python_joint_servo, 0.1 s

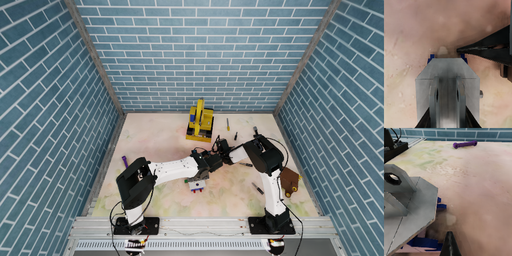R joints 28 127 58 18 -64 -48, 300 20 19, -17 92 -34, 98 18 0, 0. L joints -60 103 71 -52 -19 -69, 219 35 79, 34 7 -94, 17 -99 -1, 33. Camera -130 62 874, 64 -1 -77, 0 -100 1
right.servo_j([0.482, 2.215, 1.016, 0.308, -1.111, -0.845])
right.gripper.move(0.000)
left.servo_j([-1.046, 1.790, 1.244, -0.914, -0.336, -1.200])
left.gripper.move(0.033)

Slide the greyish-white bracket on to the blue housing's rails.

left.servo_j([-1.046, 1.792, 1.247, -0.916, -0.336, -1.200])
left.gripper.move(0.021)
